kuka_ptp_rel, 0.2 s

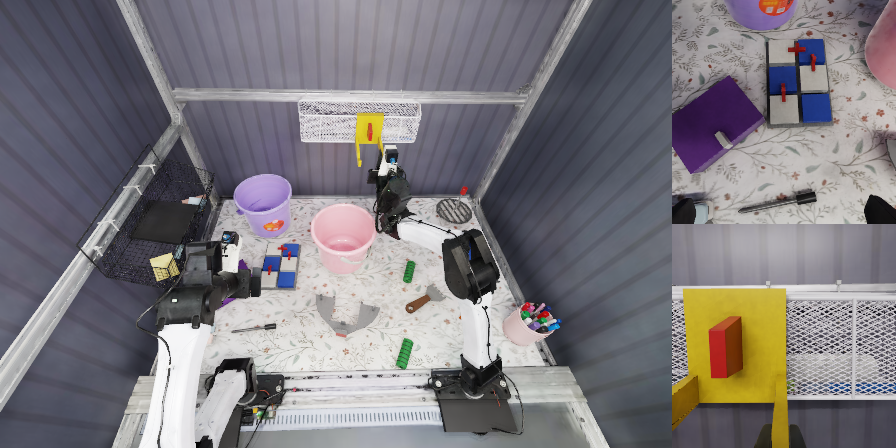R joints 27 123 92 51 24 -8, 584 -95 357, 95 0 32, 1 -100 -2, 8. L joints 2 45 60 -65 4 5, 215 302 256, 64 -4 -76, -7 -100 0, 93. Camera -141 71 878, 64 -2 -76, -2 -100 1

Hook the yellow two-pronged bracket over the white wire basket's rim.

R: PTP_REL {A1 -0.08, A2 -0.06, A3 0.00, A4 -0.17, A5 -0.20, A6 -0.12}
R: GRIP(20.8)
